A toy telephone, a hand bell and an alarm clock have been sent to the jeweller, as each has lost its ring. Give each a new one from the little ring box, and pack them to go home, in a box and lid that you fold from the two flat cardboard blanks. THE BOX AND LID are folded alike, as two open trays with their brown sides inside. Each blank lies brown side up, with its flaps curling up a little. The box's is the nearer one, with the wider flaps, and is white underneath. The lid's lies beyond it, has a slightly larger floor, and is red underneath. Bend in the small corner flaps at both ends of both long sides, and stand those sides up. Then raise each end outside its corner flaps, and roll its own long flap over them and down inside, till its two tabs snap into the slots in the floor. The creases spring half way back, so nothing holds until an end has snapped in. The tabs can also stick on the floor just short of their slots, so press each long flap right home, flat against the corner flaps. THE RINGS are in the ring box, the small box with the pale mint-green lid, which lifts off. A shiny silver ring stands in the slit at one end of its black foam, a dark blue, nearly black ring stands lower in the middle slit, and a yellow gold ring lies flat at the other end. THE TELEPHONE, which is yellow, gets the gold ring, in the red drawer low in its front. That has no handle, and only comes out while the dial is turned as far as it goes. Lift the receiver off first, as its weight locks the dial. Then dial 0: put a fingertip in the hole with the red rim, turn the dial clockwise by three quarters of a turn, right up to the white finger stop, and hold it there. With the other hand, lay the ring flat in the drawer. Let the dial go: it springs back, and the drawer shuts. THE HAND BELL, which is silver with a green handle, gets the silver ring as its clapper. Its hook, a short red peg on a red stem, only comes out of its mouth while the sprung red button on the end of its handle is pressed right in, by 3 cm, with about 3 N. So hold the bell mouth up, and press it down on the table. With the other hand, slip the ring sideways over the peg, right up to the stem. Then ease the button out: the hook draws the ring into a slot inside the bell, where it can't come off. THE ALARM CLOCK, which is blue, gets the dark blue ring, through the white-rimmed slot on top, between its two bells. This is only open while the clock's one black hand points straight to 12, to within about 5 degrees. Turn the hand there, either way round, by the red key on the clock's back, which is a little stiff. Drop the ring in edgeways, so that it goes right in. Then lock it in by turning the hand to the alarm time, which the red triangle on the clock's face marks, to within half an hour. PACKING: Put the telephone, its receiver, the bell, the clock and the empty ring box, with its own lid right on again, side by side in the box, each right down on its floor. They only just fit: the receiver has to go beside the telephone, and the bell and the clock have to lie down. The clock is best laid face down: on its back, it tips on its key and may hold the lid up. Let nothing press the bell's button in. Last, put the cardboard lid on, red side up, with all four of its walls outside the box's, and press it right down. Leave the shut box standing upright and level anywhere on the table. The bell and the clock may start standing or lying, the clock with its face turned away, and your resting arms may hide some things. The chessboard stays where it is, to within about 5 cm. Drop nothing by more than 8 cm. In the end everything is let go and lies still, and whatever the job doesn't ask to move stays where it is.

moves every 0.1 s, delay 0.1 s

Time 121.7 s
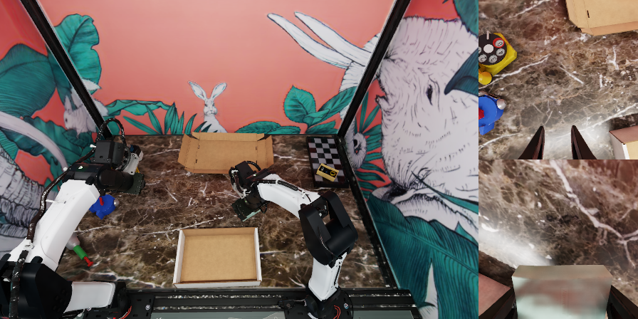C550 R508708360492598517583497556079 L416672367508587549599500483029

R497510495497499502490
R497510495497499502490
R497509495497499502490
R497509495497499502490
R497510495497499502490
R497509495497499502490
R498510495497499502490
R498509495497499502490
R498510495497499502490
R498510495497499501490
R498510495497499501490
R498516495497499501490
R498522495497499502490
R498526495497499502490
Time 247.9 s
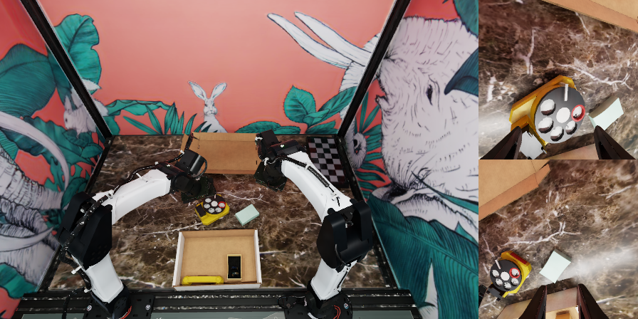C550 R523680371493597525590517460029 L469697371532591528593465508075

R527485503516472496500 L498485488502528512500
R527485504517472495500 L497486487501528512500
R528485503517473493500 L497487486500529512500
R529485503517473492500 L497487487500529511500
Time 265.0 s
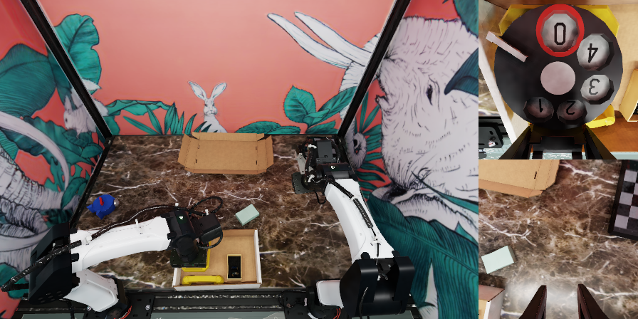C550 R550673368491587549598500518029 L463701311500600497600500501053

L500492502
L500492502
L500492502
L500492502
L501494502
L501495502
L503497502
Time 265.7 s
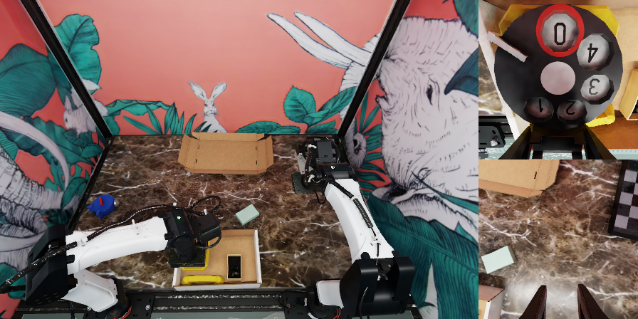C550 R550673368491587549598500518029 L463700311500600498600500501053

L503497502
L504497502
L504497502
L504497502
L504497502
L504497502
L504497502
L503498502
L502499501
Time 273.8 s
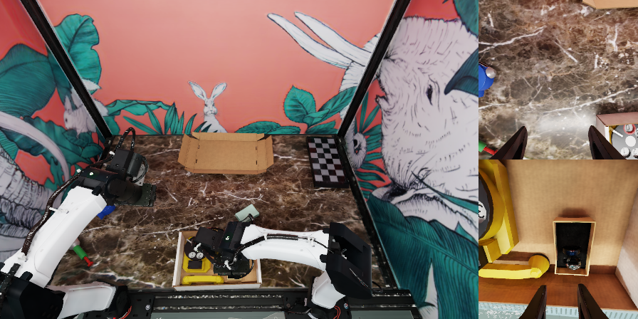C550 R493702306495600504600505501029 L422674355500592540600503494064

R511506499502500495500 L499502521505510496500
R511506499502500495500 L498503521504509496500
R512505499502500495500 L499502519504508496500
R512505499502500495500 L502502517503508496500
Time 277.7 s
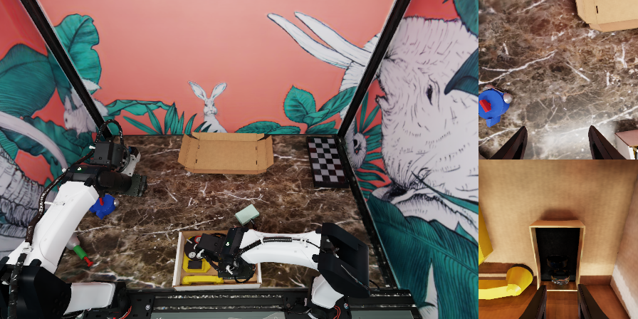C550 R497709306501600505600499502029 L414673365504588548599503487064

R496502502 L507500506501503496500
R496502502 L507500505501503497500
R496502502 L506500505501503497500
R496502502 L506500505501503497500
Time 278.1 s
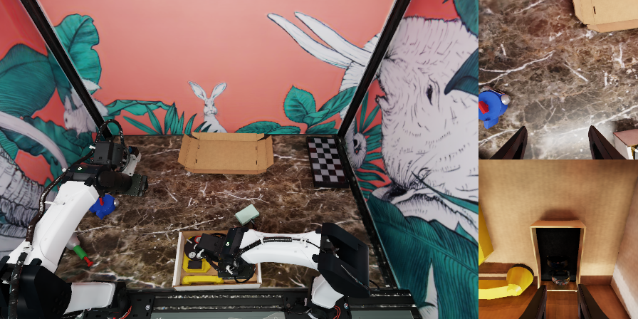C550 R496709306500600505600500502029 L415673365505588548599502486064

R496502502 L506500505501503497500
R497502502 L506500505501503497500
R498502502 L505500505501503498500
L505500505501502498500
L505500505501502498500
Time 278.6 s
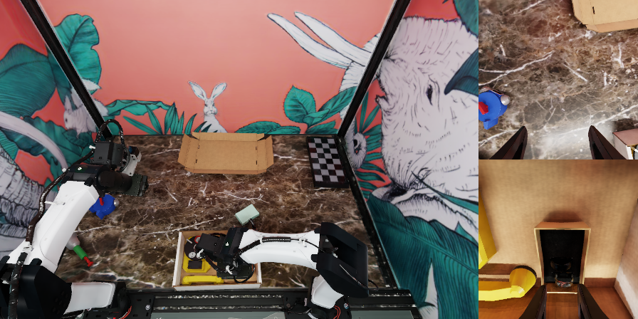C550 R496709306499600506600501502029 L415673365505587548599502485064

L505500505501502497500
L505500505501502497500
L505500505501502497500
L505500505501502498500
L505500505501502498500
R500503500 L505500504501502498500
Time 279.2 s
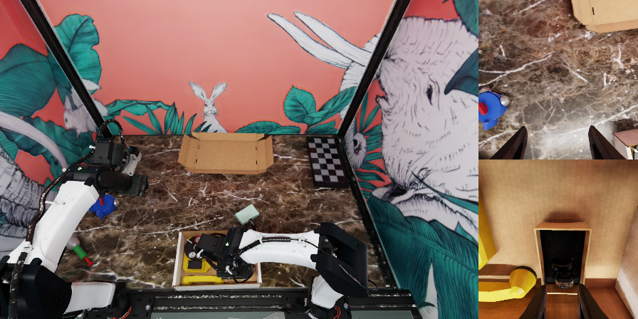C550 R496710306499600506600501502029 L415673366506587548599502485064

R500506500 L505500503501502498500
R500508500 L505500503
R499509500 L504500503
R498508501 L504500502
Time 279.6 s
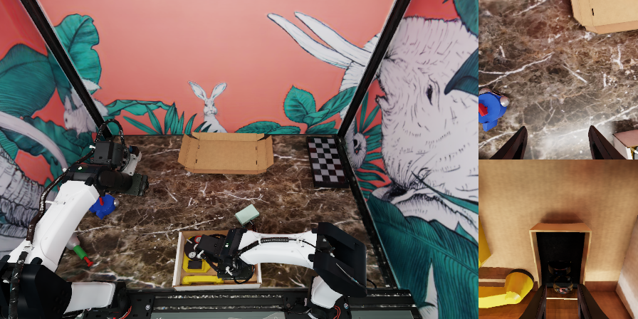C550 R496712306500600505600500502029 L415673366506587549599502485064

R498507501 L504500502
R498504501 L504500502
R498502501 L504500502
R498500501 L504500502
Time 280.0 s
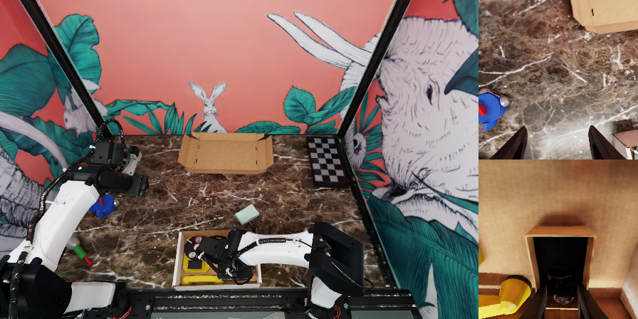C550 R496714306500600505600500501029 L415673366506587549599502485064

L504500502
L503501502
L502501501
L501501501
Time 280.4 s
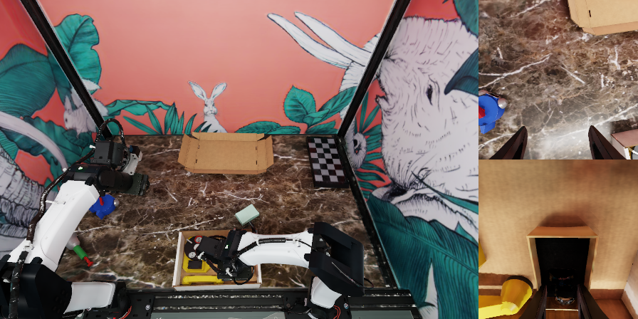C550 R496714306500600506600500501029 L416673367507587549599501484064

hold
R499500500500500500488
R499500500500500500488
R499499500500501500493
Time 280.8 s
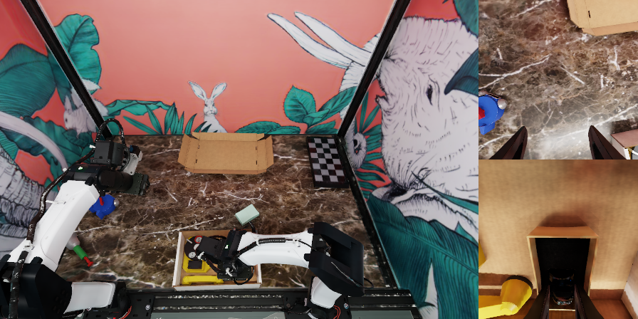C550 R496714306500600506600500502023 L416673367508587549599500484064

hold
hold
hold
R499499500500501500506
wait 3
R499493501
R500487501
R500480500
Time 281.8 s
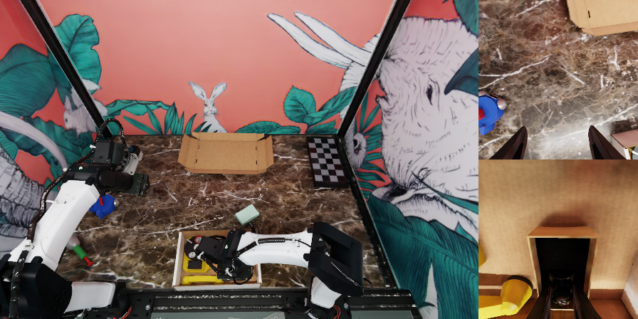C550 R496714306500600505600500502021 L416673367508587549599500483064

R501476500
R502480499
R503484499
R503489499
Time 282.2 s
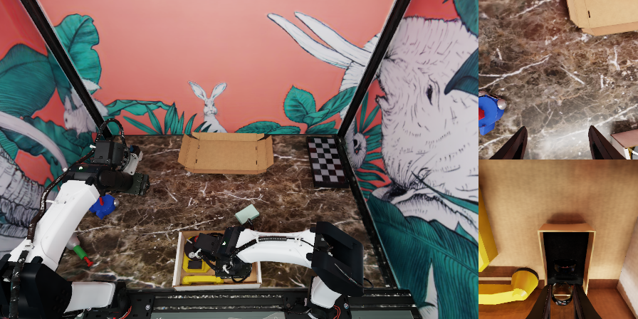C550 R495710306501600505600499501021 L416673367508587549599500483064

R502490500
R500490500
R499490500501500503500
R499490500501500503500
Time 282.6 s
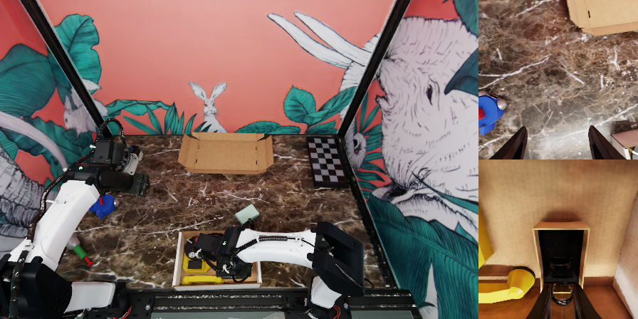C550 R496710306502600505600498501021 L416673367508587549599500483064

R499490501501500503500
R499490501501500503500
R499490501501500503500
R499490500502500503500
R499490500502500503500
R499492501501500503500
R500494501
R500495501
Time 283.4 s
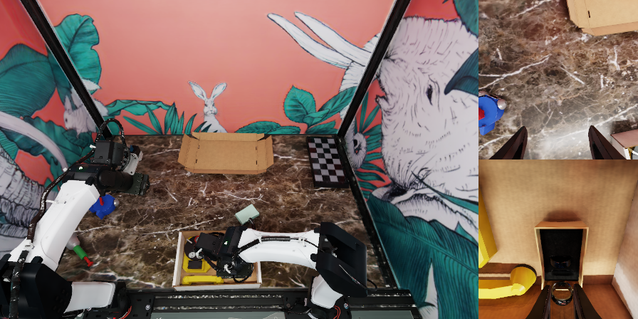C550 R496708306501600505600499501021 L416673367508587549599500483064

R499495500
R499495500
R499495500
R499495500
R499495500
R499495500
R499496500
R499498500
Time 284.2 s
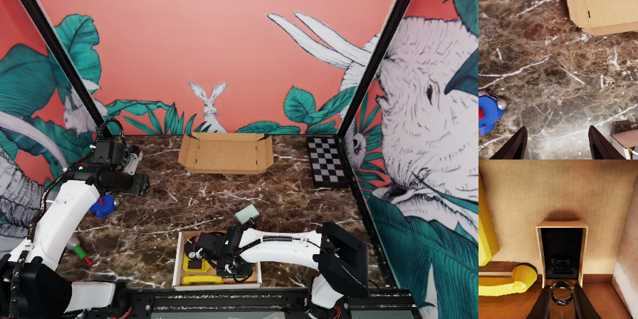C550 R496707306500600506600500501021 L416673367508587549599500483064

hold
hold
R500485499 L493504495498496501479
R500470499 L486507490495491502479
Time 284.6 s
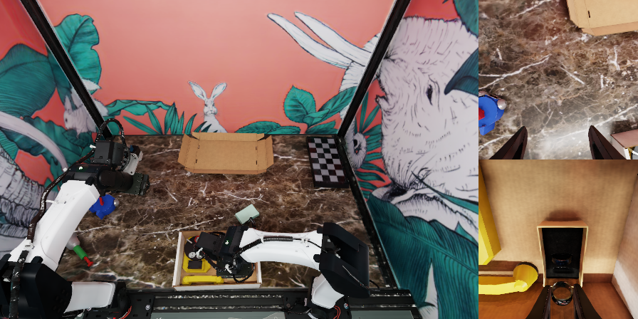C550 R496707306500600506600500501021 L416673367508587549599500483060

R501457499 L479509485494487503489
R504467499 L481507487494488503500
R511469499 L478508483493486504500
R515470500499500496500 L475508480493484505500
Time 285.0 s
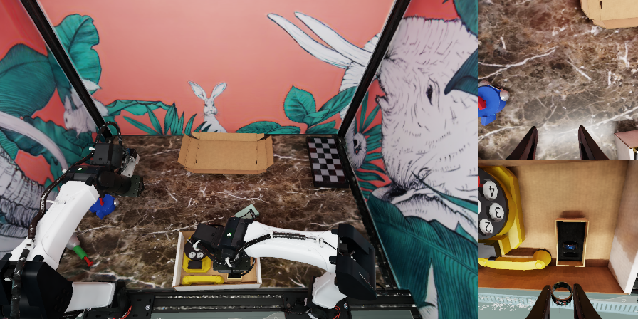C550 R493695307495600507600505501021 L412676365503589545600501490044

R513467502499499497500 L473509478492482505500
R520471512501499500500 L471510476492481506500
R528480521501498501500 L470508476492480507500
R532488524501497501500 L471507476493481507500
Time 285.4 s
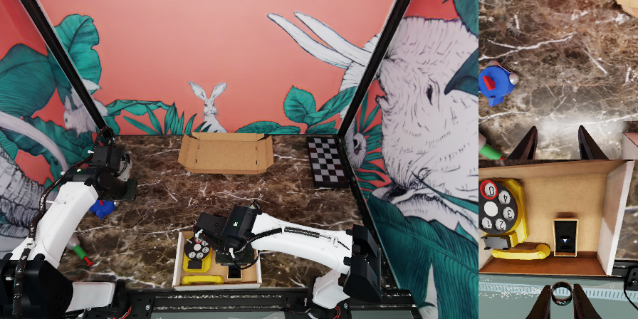C550 R496684310494600508600506500021 L406679360494592538600505504044

R532494525502495502500 L471506476493481507500
R531500524503494501500 L472506476494481507500
R531503526503493502500 L472506476494481507500
R520504519502494502500 L478503480495485506500
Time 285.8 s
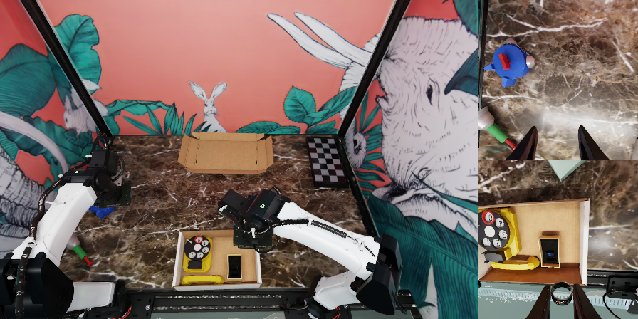C550 R506680319491599512600509498021 L400682356485594532598510517044

R518503520503493503500 L478502480495485506500
R517502523505493503500 L476503479495484507500
R522502529506494504500 L473506476493482508500
R515502523505494504500 L478505479494485507500
